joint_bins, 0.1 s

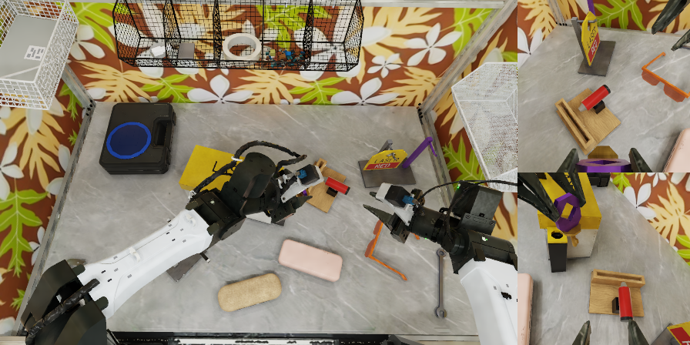R joints -17 71 52 -34 -55 -65, 315 -255 213, 56 69 -46, 83 -50 26, 30. L joints -45 105 79 -6 18 20, 342 -107 212, 36 -79 -49, -93 -34 -14, 38. Camera 66 -2 834, 46 -1 -89, 1 -100 1

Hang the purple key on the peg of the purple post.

126 133 132 121 122 114 83 131 133 134 126 141 139 0
